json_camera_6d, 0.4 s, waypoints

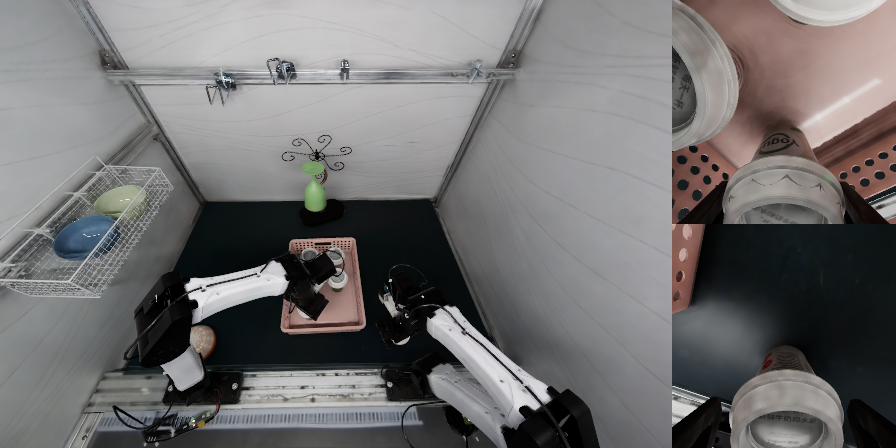R 186 319 679, -3 60 80, 91 -32 27, 94. L -86 259 717, 4 60 80, 82 44 -37, 71. Camera 794, 0 -65 -76
{"right": {"position": [0.186, 0.319, 0.679], "rotation": [-0.415, -0.737, 0.532, 0.909, -0.316, 0.272], "gripper": 0.094}, "left": {"position": [-0.086, 0.259, 0.717], "rotation": [0.571, -0.673, 0.470, 0.819, 0.437, -0.371], "gripper": 0.071}}

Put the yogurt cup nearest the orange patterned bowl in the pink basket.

{"right": {"position": [0.186, 0.319, 0.679], "rotation": [-0.416, -0.737, 0.532, 0.909, -0.316, 0.272], "gripper": 0.095}, "left": {"position": [-0.088, 0.264, 0.722], "rotation": [0.566, -0.666, 0.485, 0.824, 0.437, -0.362], "gripper": 0.068}}
